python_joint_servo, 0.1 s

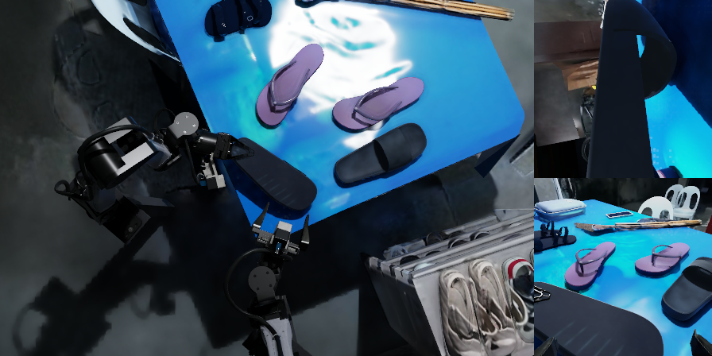R joints 54 82 23 46 32 6, 292 -59 166, 91 36 -19, 37 -93 1, 91. L joints -11 117 29 71 51 108, 351 111 74, 45 -87 -19, -2 20 -98, 22. Camera 264 -24 1331, 5 5 -100, 64 -77 0
right.servo_j([0.944, 1.432, 0.406, 0.794, 0.563, 0.113])
right.gripper.move(0.091)
left.servo_j([-0.194, 2.041, 0.498, 1.235, 0.885, 1.885])
left.gripper.move(0.022)

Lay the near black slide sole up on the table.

right.gripper.move(0.092)
left.servo_j([-0.189, 2.044, 0.491, 1.239, 0.864, 1.886])
left.gripper.move(0.000)
